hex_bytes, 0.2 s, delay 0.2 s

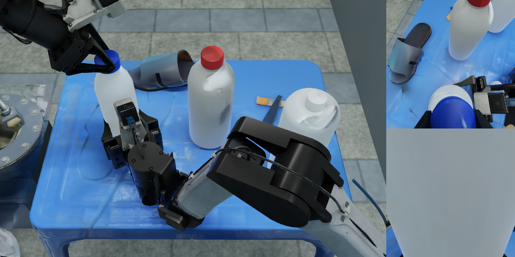R -149 637 479, -41 2 91, 91 0 41, 64. L -154 472 481, 61 77 19, 34 -5 -94, 42. Camera 722, -1 81 58, 100 1 0

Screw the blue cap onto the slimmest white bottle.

800800800800800800BD77FE7F87FA74C7FA8BE94F
